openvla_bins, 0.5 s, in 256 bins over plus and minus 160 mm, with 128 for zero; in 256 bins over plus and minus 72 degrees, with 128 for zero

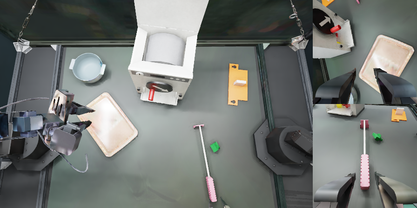R 199 326 593, -11 -72 68, 99 -14 2, 33. L -195 36 520, 50 -2 87, -35 91 22, 32. Camera 703, -1 -22 -98

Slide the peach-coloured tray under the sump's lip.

128 128 128 128 128 128 160 98 166 202 122 92 169 149
